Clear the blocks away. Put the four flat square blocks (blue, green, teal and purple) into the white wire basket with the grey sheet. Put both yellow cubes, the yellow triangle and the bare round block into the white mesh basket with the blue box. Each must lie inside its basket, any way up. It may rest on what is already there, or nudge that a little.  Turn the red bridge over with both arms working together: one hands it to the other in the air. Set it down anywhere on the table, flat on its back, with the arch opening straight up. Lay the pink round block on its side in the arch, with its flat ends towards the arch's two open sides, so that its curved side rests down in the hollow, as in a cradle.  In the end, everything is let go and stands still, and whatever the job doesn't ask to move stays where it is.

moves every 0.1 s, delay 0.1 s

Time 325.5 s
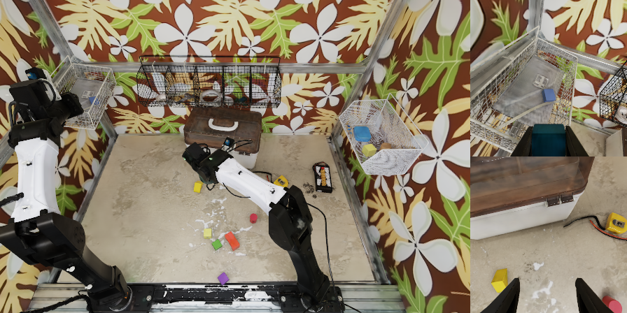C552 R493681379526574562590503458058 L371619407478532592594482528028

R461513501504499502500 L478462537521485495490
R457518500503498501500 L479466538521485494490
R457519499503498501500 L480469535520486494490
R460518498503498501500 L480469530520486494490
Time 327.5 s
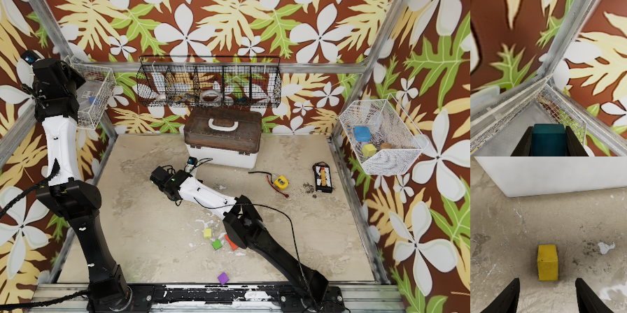C552 R460710382520574564595500470058 L360612434458513590580458543028

R495512495498498498500 L497487500506497501490
R495511495 L497487500506497501490
R495510495 L497487500506497501490
R496507495 L498486499506497501490
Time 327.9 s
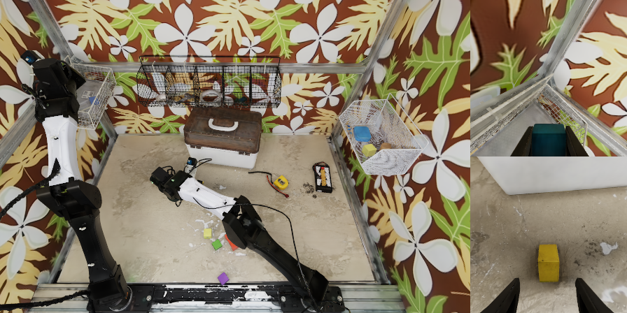C552 R460711382520574564596499470058 L359612434457513589579458544028

R496505495 L500486499505498501490
R496504495 L500488499504499501490
R496504495 L500493499
R498503497
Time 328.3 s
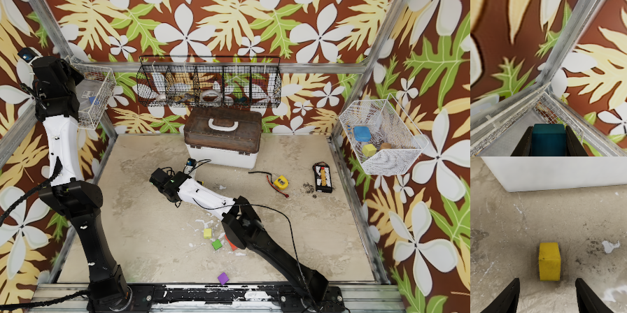C552 R459712381520575564596499471058 L359608434455507589579456543028

R500501498 L500504501
L500505501
L500505501
L500505501
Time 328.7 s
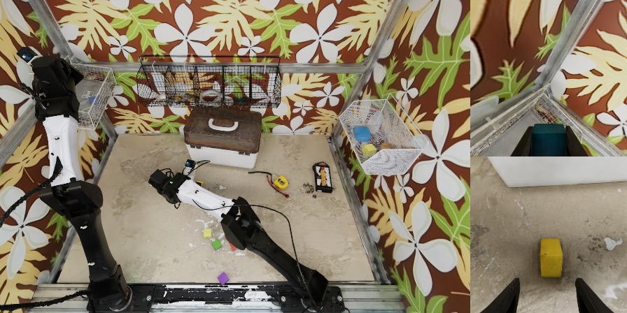C552 R458713380520575563596498472058 L359608434455507589579456543028

hold
L500499499
L500497498
L501497498
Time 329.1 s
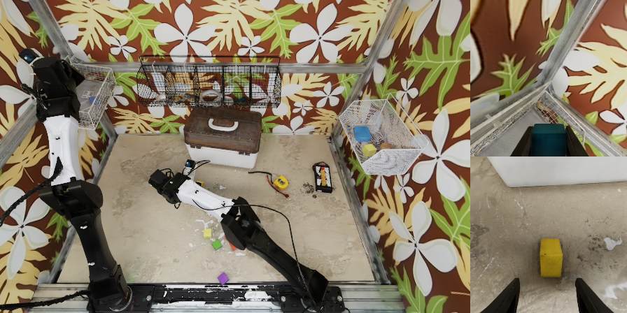C552 R458713380520575563596498472058 L359609435455508589579456544029

L500497498
L500497498
L500497498
L500497498
L500497498
L500497498
L501497498
L501497498
L500497498
R503505505 L499510501497500497490
R504509509500499500500 L499523504494500494490
R505512513 L498537506491499492490
R502508516502499503500 L498545508489499491490
R500501517503499504500 L497547509489499491490
